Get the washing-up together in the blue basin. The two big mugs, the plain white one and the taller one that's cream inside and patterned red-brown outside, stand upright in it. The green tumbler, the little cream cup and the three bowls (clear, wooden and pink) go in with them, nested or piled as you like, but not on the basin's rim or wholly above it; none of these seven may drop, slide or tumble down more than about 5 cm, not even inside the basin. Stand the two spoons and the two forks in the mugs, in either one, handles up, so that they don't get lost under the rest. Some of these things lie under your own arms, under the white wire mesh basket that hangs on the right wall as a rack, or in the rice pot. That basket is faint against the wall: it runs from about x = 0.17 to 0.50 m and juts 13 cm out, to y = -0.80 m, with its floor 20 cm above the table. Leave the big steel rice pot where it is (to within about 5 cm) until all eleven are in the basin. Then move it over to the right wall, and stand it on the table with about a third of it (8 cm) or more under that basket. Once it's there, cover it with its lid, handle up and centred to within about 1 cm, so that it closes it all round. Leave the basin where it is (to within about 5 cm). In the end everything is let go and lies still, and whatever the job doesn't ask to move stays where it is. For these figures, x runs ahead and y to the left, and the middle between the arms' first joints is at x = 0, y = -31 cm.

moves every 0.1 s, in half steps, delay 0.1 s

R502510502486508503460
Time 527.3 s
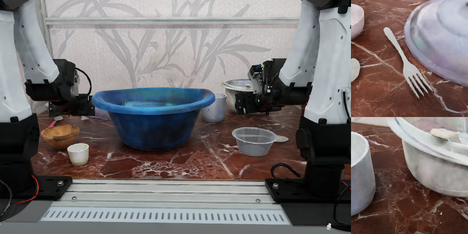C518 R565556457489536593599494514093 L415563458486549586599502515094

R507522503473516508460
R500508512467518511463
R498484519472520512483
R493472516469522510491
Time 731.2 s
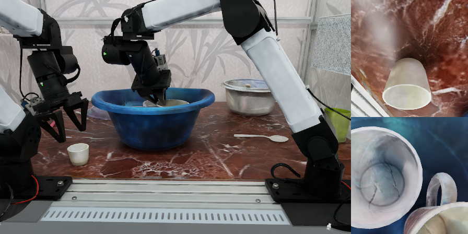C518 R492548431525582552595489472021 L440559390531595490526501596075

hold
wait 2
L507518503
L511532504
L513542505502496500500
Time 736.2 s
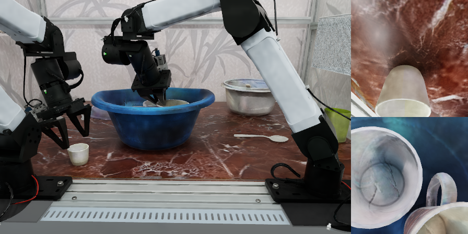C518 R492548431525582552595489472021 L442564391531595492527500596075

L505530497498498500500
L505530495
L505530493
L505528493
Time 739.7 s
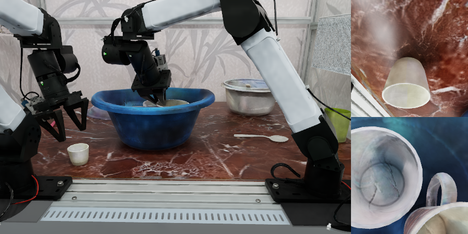C518 R492548431525582552595489472021 L440559391531595491527501596075

L513542503
L511536504
L509532502
L508532498500498500500
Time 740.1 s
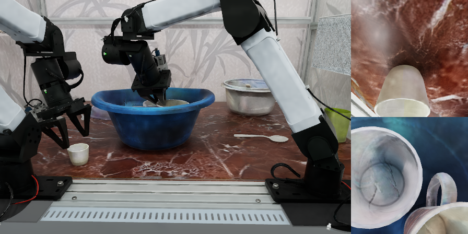C518 R492548431525582552595489472021 L442564391531595492527500596075

L507530496
L507528496
L507530494
L505528493496498501500
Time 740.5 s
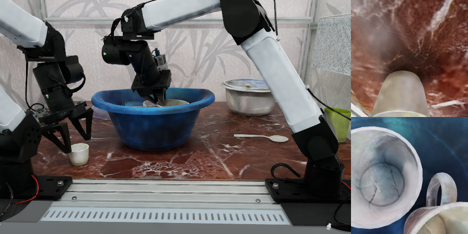C518 R492548431525582552595489472021 L443566390531595492527499596075

L503522495
L504516497
L501514496
L501514496
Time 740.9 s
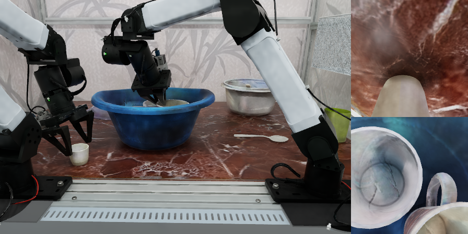C518 R492548431525582552595489472021 L443567390531595492528499596075

L501514494
L501512496
L502508498
hold
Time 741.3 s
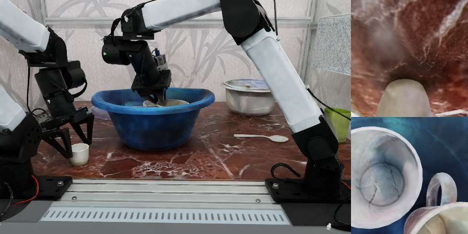C518 R492548431525582552595489472021 L443569390531595491527501596075

hold
hold
hold
hold
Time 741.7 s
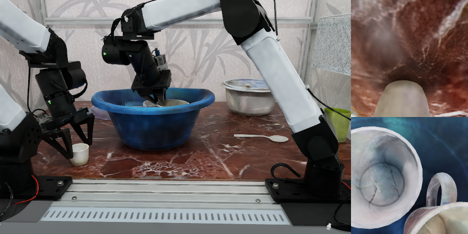C518 R492548431525582552595489472021 L443569390531595491526501596075

L491476496498502500500
L484454493496502501500
L482434500
L482424510502502500500
L486446503
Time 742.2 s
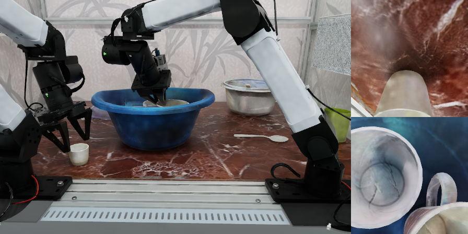C518 R492548431525582552595489472021 L441562391531595491525501597075

L491470494
L494484489
L495488495
L496488499
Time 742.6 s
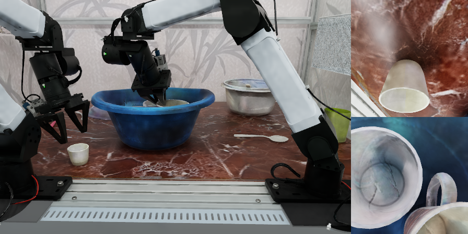C518 R492548431525582552595489472021 L441560390531595489526503597075

L496488501
L498488502
L501490504
L500496502
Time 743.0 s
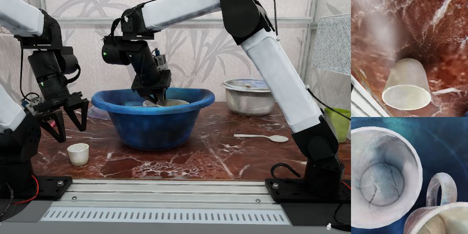C518 R492548431525582552595489472021 L440559391531595490527502596075

hold
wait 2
L506518501502498500500
L511532502
L513542503504496499500
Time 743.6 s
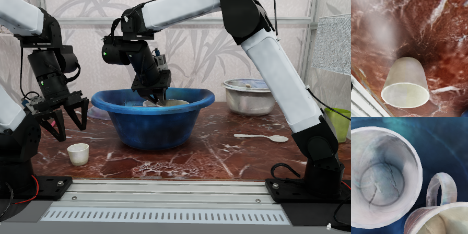C518 R492548431525582552595489472021 L440559391531595490527501596075

L513540503
L511534506
L509530504
L508530500500496500500
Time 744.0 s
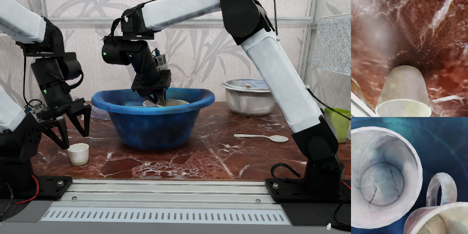C518 R492548431525582552595489472021 L442564391531595492527500596075

L508528498
L507528496
L507528496496498501500
L505526495
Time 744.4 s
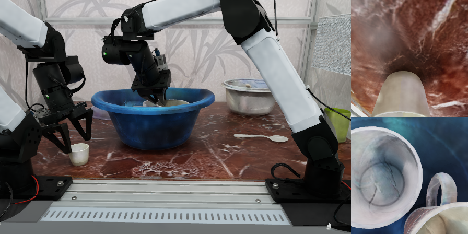C518 R492548431525582552595489472021 L443567390531595492527500596075

L505520497
L504516497
L501514496
L501514494
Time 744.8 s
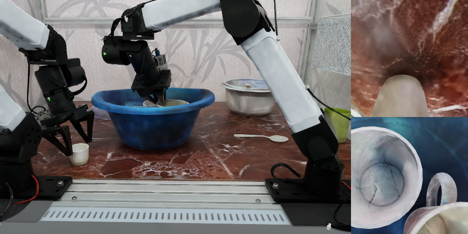C518 R492548431525582552595489472021 L443567391531595492527500596075

L501514494
L501512494
L502506498
hold
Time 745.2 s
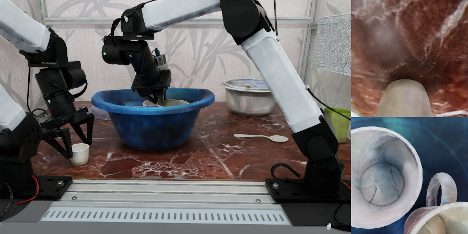C518 R492548431525582552595489472021 L443569390531595490526501597075

hold
hold
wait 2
L491478498498502500500
L485454495496504501500
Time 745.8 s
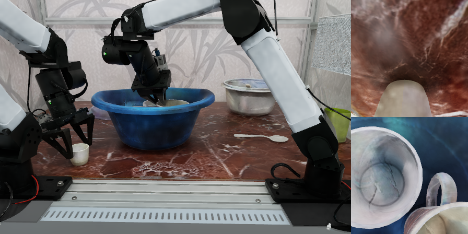C518 R492548431525582552595489472021 L443569390531595490526502597075

L482434500500504500500
L480424510504502499500
L486446503
L491470494
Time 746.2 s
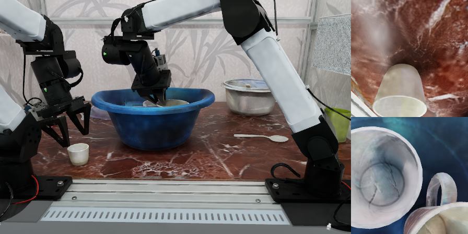C518 R492548431525582552595489472021 L441560392531595492524500597075

L496486489
L496488493
L498488498
L496490501
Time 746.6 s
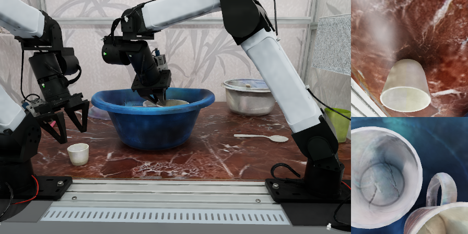C518 R492548431525582552595489472021 L441560390531595489525503597075

L496490503
L499492504
L500496502
hold
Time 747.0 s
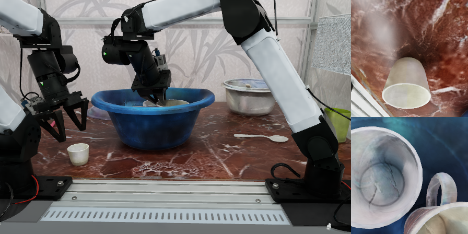C518 R492548431525582552595489472021 L440558390531595490526501596075

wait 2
L507518503
L511530504502498500500
L513542503
L511542502
L509536504
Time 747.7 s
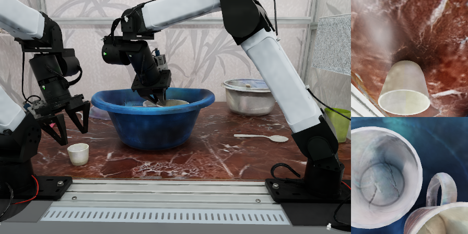C518 R492548431525582552595489472021 L441562390531595491527500596075

L509532502
L508532498
L507532494
L507530496
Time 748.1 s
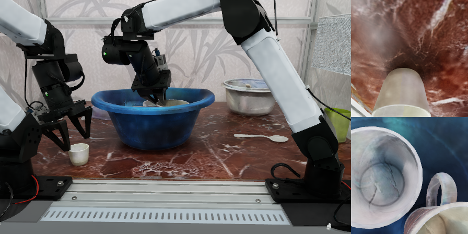C518 R492548431525582552595489472021 L442565390531595492527499596075

L507530494496498501500
L505526497
L503520495
L502516498
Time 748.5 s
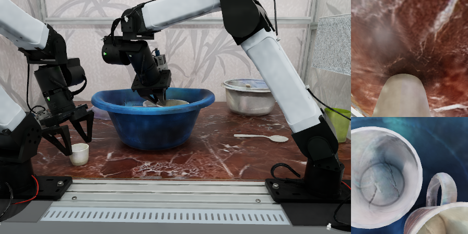C518 R492548431525582552595489472021 L443567390531595491528500596075

L501514496
L501514494
L501514494
L501512494
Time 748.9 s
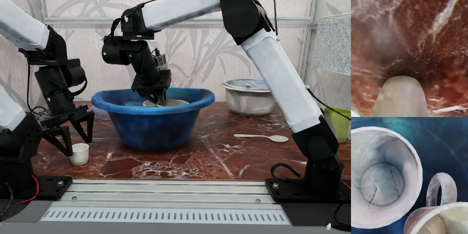C518 R492548431525582552595489472021 L443568390531595491527500596075

L502506498
hold
hold
hold
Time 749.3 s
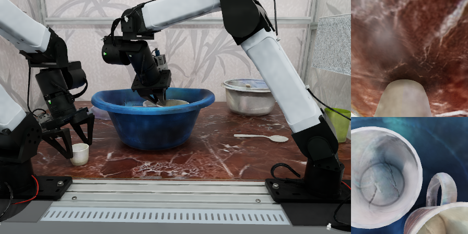C518 R492548431525582552595489472021 L443569390531595491526501597075

hold
hold
L491478496
L484454493496502501500
L482436500498502500500
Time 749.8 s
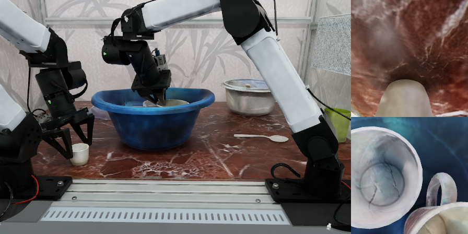C518 R492548431525582552595489472021 L443568389530595489526503597075

L480424510504502499500
L487446505
L491468494
L496484489498506500500
